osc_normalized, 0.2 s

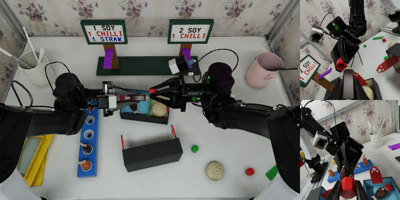R 325 -20 195, 0 100 -1, 93 -1 -36, 21. L 316 37 184, 0 -100 1, -81 0 -58, 18. Camera 8 -9 717, 49 0 -87, 0 -100 0

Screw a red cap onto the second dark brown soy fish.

[-0.003, 0.002, 0.000, 0.005, 0.646, -0.012, 0.61, -0.002, -0.002, 0.001, -0.001, -0.655, -0.003, 0.71]
